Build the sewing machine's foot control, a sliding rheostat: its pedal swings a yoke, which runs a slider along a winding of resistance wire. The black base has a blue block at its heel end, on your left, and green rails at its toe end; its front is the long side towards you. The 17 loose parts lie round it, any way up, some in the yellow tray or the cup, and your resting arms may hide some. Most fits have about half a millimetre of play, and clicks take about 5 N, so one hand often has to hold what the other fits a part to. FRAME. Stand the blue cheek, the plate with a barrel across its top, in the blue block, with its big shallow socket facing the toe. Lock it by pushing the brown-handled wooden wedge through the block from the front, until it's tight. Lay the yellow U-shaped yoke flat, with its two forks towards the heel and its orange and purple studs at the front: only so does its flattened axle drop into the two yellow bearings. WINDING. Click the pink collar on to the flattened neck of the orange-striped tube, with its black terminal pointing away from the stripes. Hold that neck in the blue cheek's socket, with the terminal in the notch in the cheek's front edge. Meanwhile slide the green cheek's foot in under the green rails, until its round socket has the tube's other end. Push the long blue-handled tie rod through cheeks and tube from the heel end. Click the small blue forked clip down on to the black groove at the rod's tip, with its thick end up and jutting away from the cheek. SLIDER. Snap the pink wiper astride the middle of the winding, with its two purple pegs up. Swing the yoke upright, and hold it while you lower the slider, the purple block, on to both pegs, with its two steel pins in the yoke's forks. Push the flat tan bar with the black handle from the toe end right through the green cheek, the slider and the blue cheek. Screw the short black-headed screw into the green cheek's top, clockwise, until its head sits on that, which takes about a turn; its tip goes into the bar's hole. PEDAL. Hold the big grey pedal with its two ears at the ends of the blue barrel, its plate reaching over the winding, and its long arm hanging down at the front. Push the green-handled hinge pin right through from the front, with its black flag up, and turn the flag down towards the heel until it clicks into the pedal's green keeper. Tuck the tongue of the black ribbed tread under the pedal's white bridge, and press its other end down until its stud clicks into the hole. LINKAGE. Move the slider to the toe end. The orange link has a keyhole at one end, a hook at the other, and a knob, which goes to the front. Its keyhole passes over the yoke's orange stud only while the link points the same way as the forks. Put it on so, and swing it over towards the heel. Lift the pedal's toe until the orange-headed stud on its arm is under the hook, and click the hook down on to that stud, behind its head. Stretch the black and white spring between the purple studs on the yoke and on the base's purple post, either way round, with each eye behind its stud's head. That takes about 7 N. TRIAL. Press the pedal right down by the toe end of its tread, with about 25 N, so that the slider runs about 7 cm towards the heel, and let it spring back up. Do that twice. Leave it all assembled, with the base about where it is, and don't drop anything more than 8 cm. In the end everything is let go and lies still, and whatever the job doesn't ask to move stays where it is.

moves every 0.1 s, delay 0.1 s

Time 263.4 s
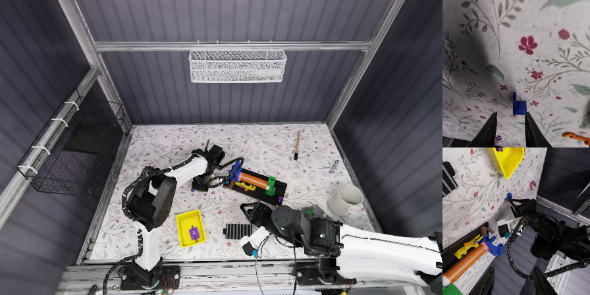C551 R520671317435547560444417504045 L475709360476595519489517402032

L497512502
L497508502
L497508500
L496508499500500502500
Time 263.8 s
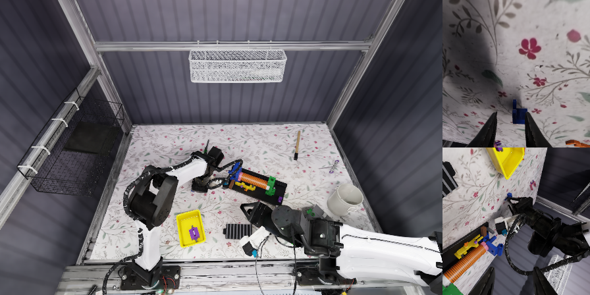C551 R520671317435547560444417504045 L475712361476595520489517402032

L495509498
L494509498499500502500
L495506498
L496503498
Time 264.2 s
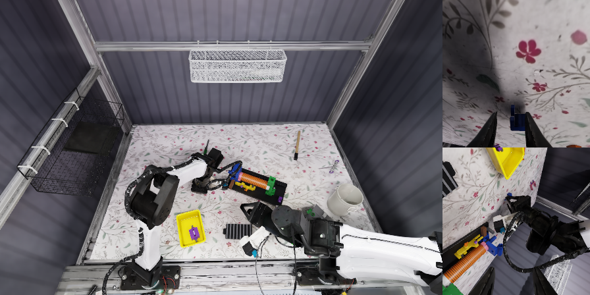C551 R520671317435547560444417504045 L474715361476595519489517402032

L498502498
L498502498
L498502498
L498502497
L498501498
L499500499
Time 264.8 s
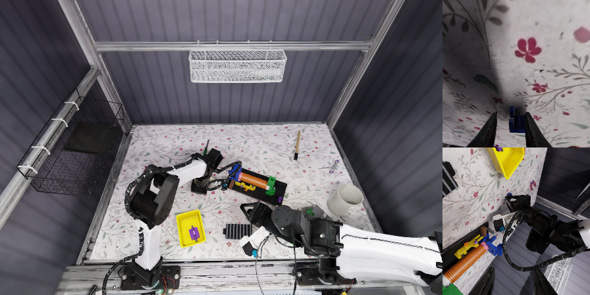C551 R520671317435547560444417504045 L474715361476595519489516402032

L499499500
hold
R494506507500500499480 L499499500500500501468
R488512513500500499480 L499499500500500501468
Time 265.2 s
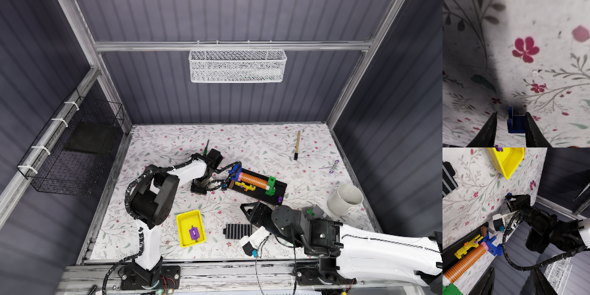C551 R520671318435547560444417504040 L473715360475595519489516402022

R489511512500500499489 L500485495499497500488
R493504506 L500471491497495499500
R495494501502499503500 L500466491497494498500
R497493500502499503500 L508464494500488492500
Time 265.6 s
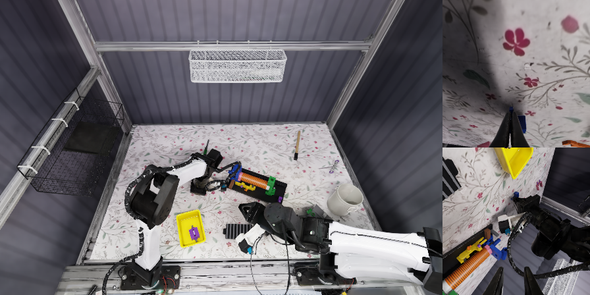C551 R518676321437550560441419506025 L472714359473595515490513401004

R498494500 L514467493502482486497
R499496500 L518471490502477483497
R499496500 L521474490501474481497
R499497500 L522475489500473481497
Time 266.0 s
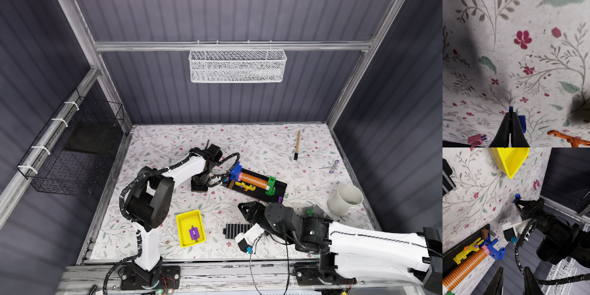C551 R518675321436548560443418505025 L474708357479597512505514401004

R500497500 L522476489500472480497
L522476488499472480497
L522475488498472481497
L522477488497472482497
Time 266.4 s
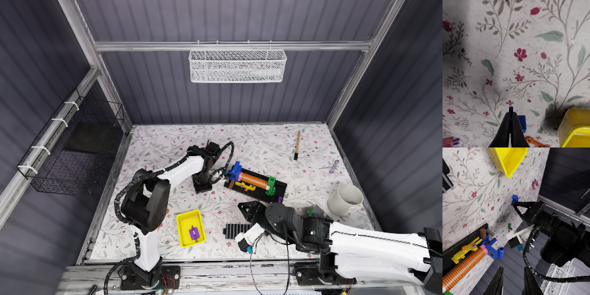C551 R518674321436547560443418504025 L479704354491599507531510405004

L521477488496473482497
L522476488495473482497
L522474488495473482497
L522474489494473483497
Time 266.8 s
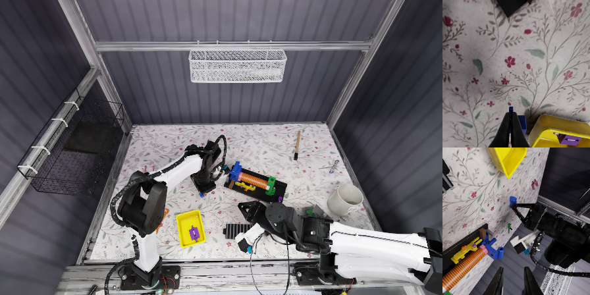C551 R517674321436547560443418504025 L484702349503600501556499417004

L521475489493473483497
L521475489492473483497
L521474489491473483497
L521473489491473484497
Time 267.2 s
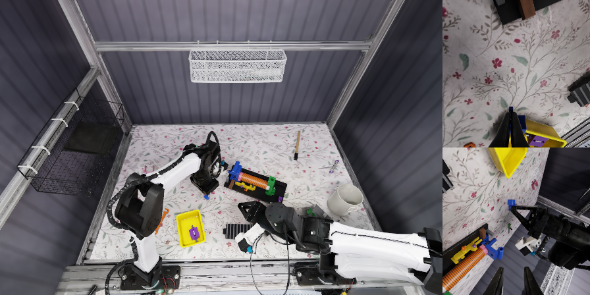C551 R517674321436547560443418504025 L488699346514599495571487431004

L521474488490473485497
L521474488489473485497
L521474487488474485497
L521475486486475486497
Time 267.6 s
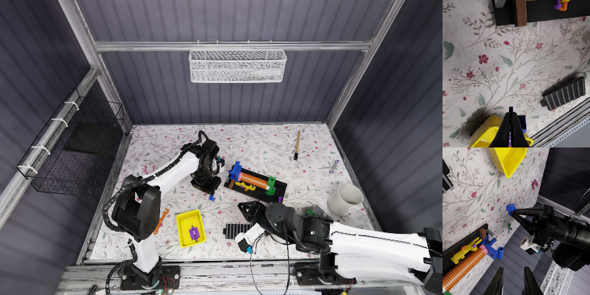C551 R517674321436547560443418504025 L492696343525596491584473452004

L520476485485475486497
L520476485484476487497
L520476484484476487497
L520476484483476488497
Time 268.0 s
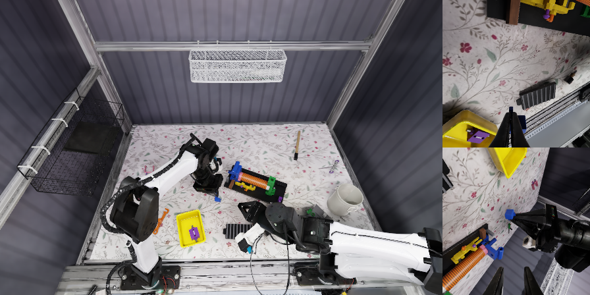C551 R517674321436547560443418504025 L497692340537592485589461477004

L519476483482477488497
L519476484481477488497
L519477484481479489497
L515480487486484490497
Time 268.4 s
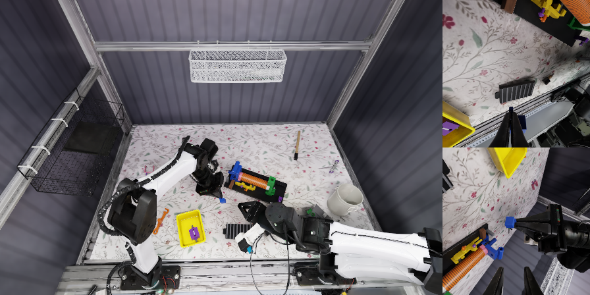C551 R517674321436547560443418504025 L501689336547586480588453503004

L514480489487486491497
L513481489488488491497
L514481490489488492497
L513482491491490492497
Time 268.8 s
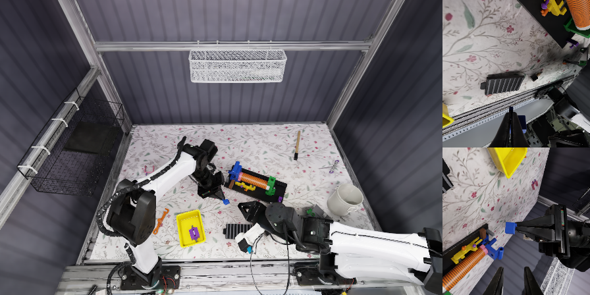C551 R518674321436547560443418504025 L503687333553581476584451522004

L512482490491491492497
L512482490491492492497
L512483489491492493497
L511484491494494493497
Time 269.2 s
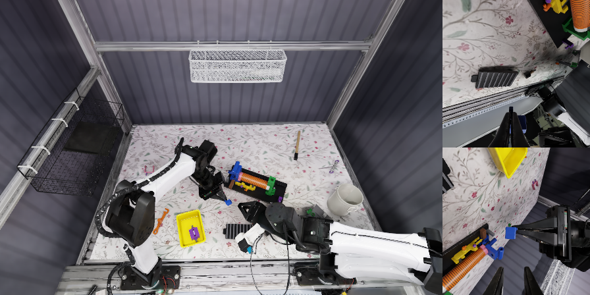C551 R518674321436548560443418504025 L505686332557578474581452534004

L509485493496496494497
L507485495498498494497
L507486496499499495497
L506486497500500495497
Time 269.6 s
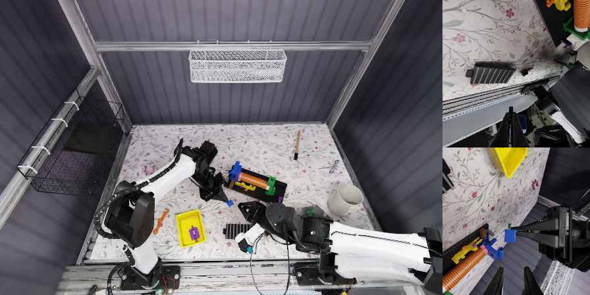C551 R518674321436548560443418504025 L506685331559576473579453539004

L506486497500500495497
L505487497501500495497
L504490498501500496497
L503494500
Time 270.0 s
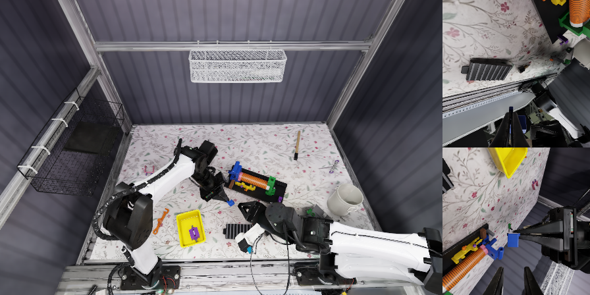C551 R518674321436548560443418504025 L507683330562574473577450539004

hold
L501502501
L500502501
L500502501
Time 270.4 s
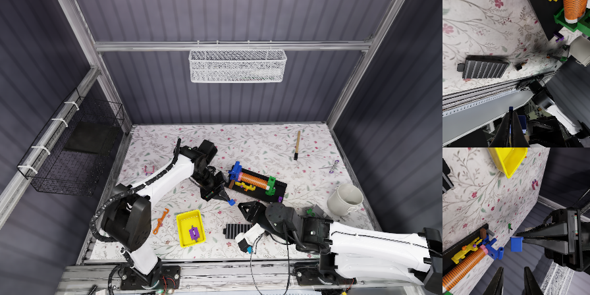C551 R518674321436548560443418504025 L507681329563573473576448539004

L500502501
L500502501
L500502501
L500502501
L500502501
hold
R492500504502498502500
R486500508504497504500
R483499509505496504500
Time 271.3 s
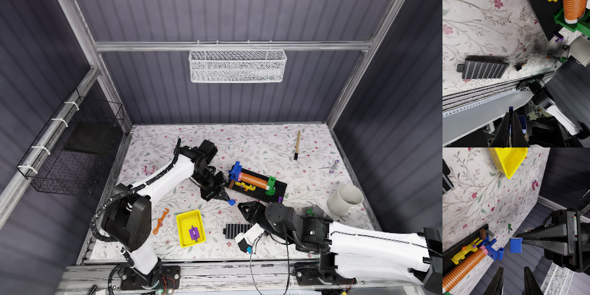C551 R517674321435548560443418504025 L508681330563573473576448539004

R485500509504497504500
R489502508503498503500
R492504507502499502500
R493505506
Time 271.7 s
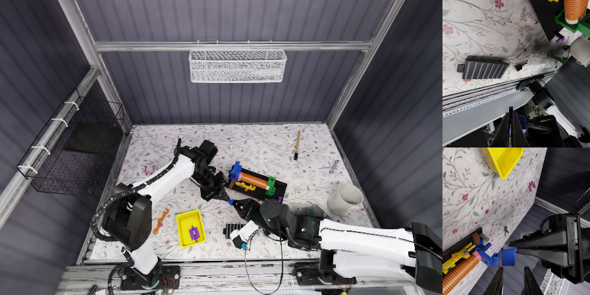C551 R513675324434545560445417501025 L508682330563573473576449539004

R495503504
R496504504501499500500
R497505504
R497507505501500499500
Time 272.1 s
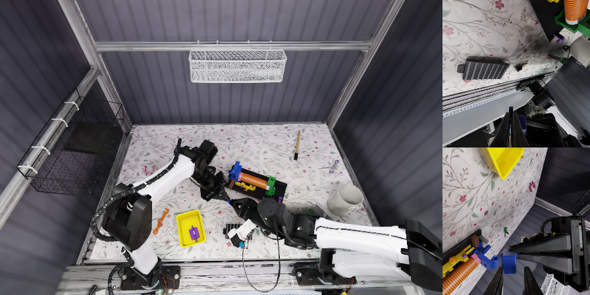C551 R511677325433545559445417501025 L507682330563573473576449539004

R497505505 L500498499
R498503504 L501496498
R499502503 L502495497
R500502502 L502495497
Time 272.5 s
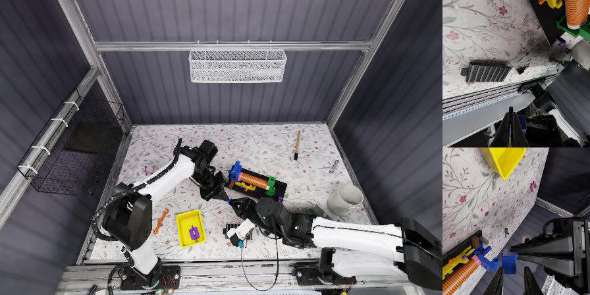C551 R511678326434546559444417501025 L507683331561575475577450539004

R500502502 L503495497
R500502501 L503495497
R500502501 L503496497
R500502501 L503496496
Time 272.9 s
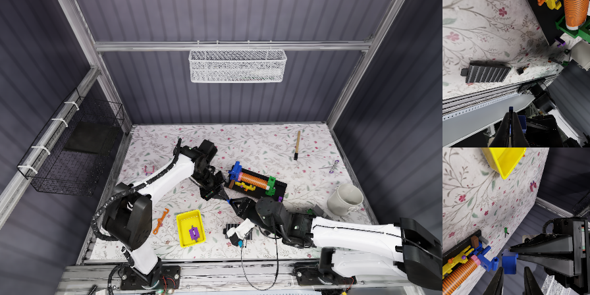C551 R511678326434545560444417501025 L507683331561575475577450539004

L503496496
L503496496
L503496496
L503496496
L503496496
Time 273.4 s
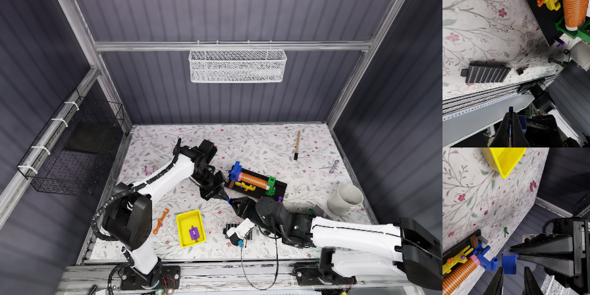C551 R510678327434545560444417500025 L507683331562575475577450539004

L503496496
R498502501501499501500 L503496496
R496501503503498503500 L503496496
R497504504503498502500 L503496496
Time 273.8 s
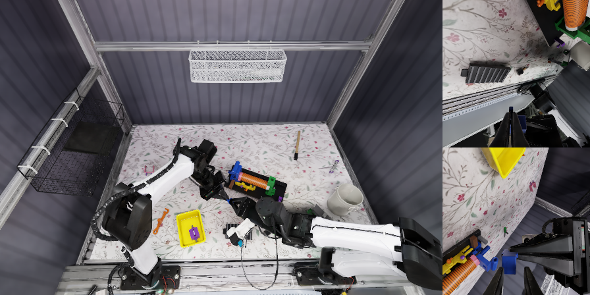C551 R510678327433544560445417500025 L506683331562575476577450539004

R498506504 L504496495
R499509503 L505496493498502498497
R500509502 L505495492497502498497
R500508501 L506494491497502497497
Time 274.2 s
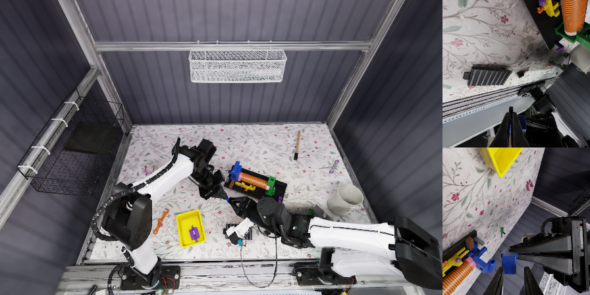C551 R510679328431541560447415497025 L506683333561576477577450539004

R501507501 L507494490497502496497
R501507500499500497500 L507493490496502496497
R501507500499500497500 L507493490496503496497
R501507500499500497475 L507493489496503496497
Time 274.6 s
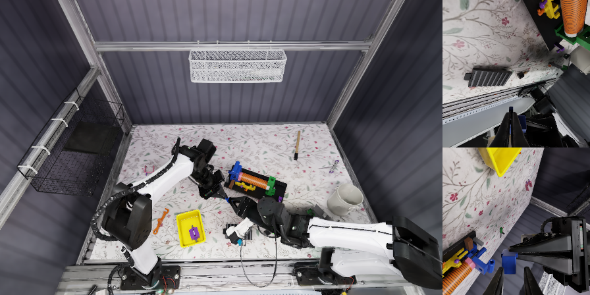C551 R510679328431540560447415496025 L505684333560576478577450539004

R501507500499500497475 L507493489496503496497
R499502500499499499491 L508493489497503496497
R501504500 L508493489496503496497
R501504499 L508493489496503496497
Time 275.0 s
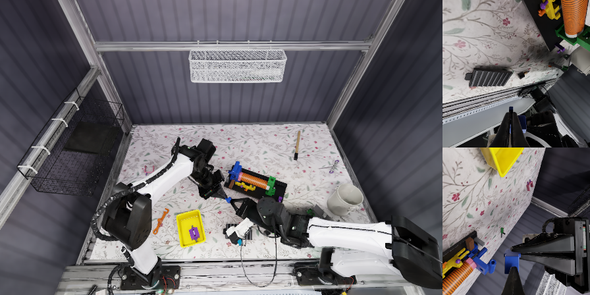C551 R510680328431541560447415496000 L505684333560577478577451540004

R501504499 L508493489497503496497
R501504499 L508493489497503496497
R501504499 L508493489496503496497
R501504499 L508493489496503496497
R501504499 L508493489497503496497
R501504499 L508493489497503496497
R501504499 L508493489496503496497
R501504499 L508493489496503496497
R501504499 L508493489496503496497
R501504499 L508493489497503496497
R501504499 L508493489496503496497
R501504499 L508493489496503496497
R501504499 L508493489497503496497
R501504499 L508493489497503496497
R501504499499500498524 L509493489496503496497
R501504499499500498524 L508493489496503496497
R501504500499500498518 L509493489496503496497
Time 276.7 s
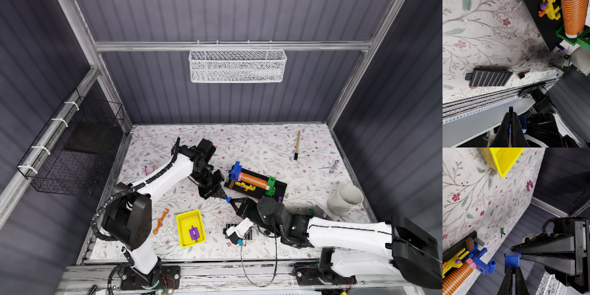C551 R509679328430540560447415495015 L505684333560577478577451540004

R503508499498501496500 L509493489496503496497
R503508500498501496500 L509493489496503496497
R503508500498501496500 L508493489496503496497
R510508494497501495500 L509493489497503496497
R516508490497502493500 L508493489496503496497
R520508487497502493500 L508493489496503496497
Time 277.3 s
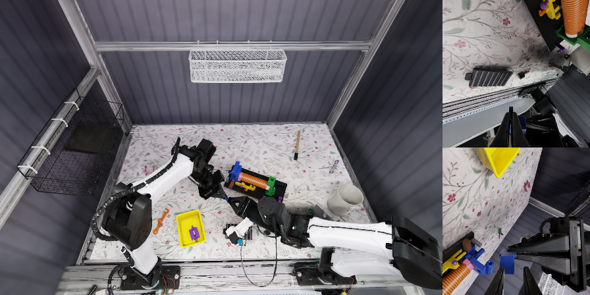C551 R509678328430539559448415495024 L506684333560576477577451539004

R517509490497502493500 L505494492497502497497
R519506489497502495500 L501498496
R520500486498502496500 L498500499
R519502488498502496500 L497501501
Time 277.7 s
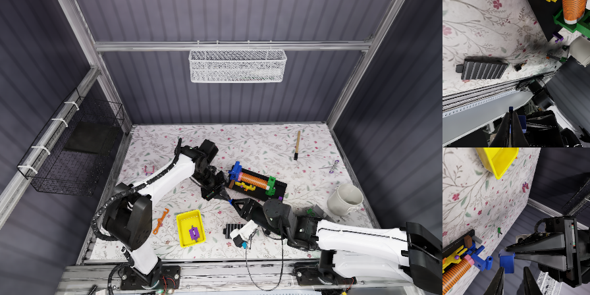C551 R512675324429539558449414494024 L509681329564572472576448539004

R515507493498503495500 L494505505502498503497
R511512498497504494500 L490509510505497506497
R509512498497503495500 L490511512505497506497
R507510498497503496500 L490511512505497507497
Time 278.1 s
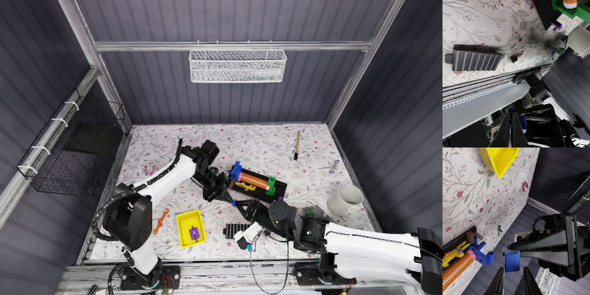C551 R515674323429539559448415494024 L510679327566568469574446540004

R506508497498502497500 L491512511505498507497
R505506497498501498500 L491512510505498507497
R503503498 L492511509504498506497
R502499499 L494509506503499505497
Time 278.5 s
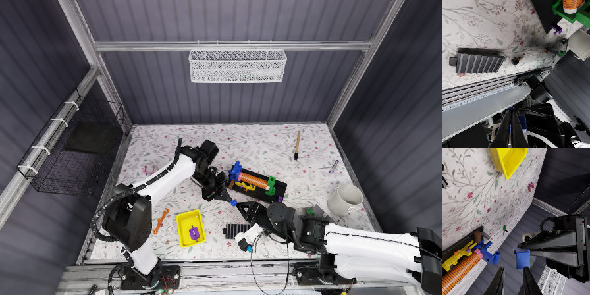C551 R516677322432543559445417497024 L509680328565570471575447540004

R500497500 L497507503502499503497
R500497500 L499505501
R499498500 L500504500
R499498500
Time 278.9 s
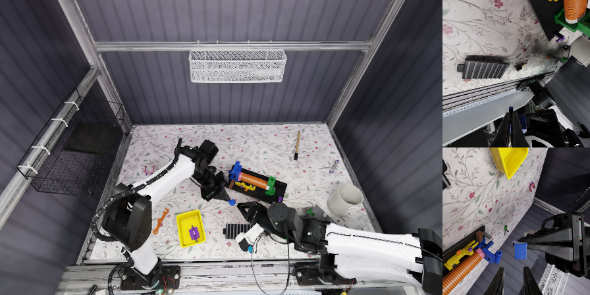C551 R517677322432543559445417497024 L508682330562573473577449539004

hold
hold
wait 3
R502503505500500502500 L502505504499500502497
R504507508 L503509508500500503497
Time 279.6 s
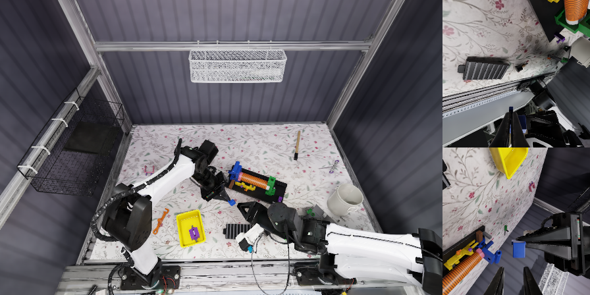C551 R517677322432543559445416497024 L508682330562574474577449539004

R505510510500500503500 L504512512500500504497
R503508509501499504500 L504512514501500504497
R500505507501498504500 L505508515502499504497
R499504506501497504500 L505506514502499503497
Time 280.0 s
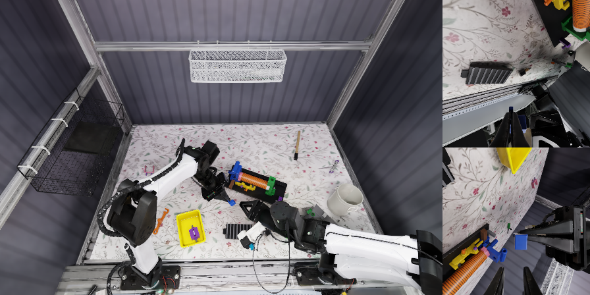C551 R519680325432542560447415499024 L508686331560575472578453540004

R499503506501497503500 L505505513502500503497
R499504505501498503500 L505506512502500503497
R499505504501498502500 L505506512502500503497
R499504503501498502500 L504504509
